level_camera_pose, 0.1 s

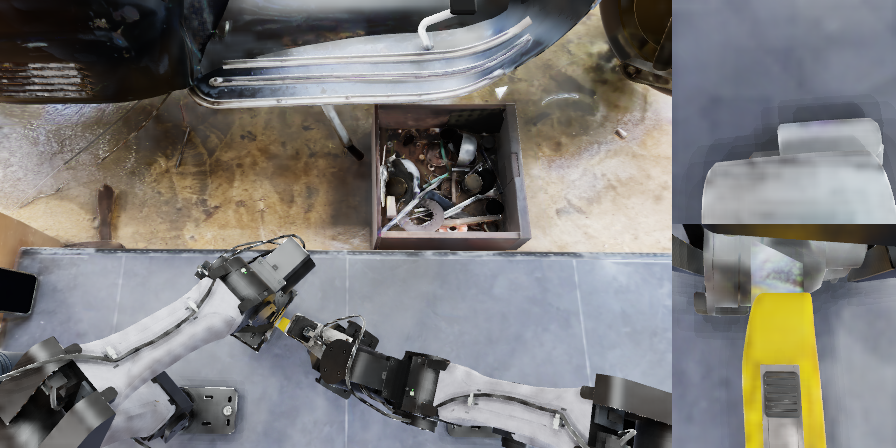R -40 837 55, -59 74 32, 49 2 87, 28. L -133 859 106, -3 100 0, 55 2 84, 66. Camera 881, -1 96 30, 100 1 0
R490709264441574532549502587028 L467715276497600500555502584066

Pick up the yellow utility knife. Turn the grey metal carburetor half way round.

R495710261445577532550500586000 L467715276497600500555502584032
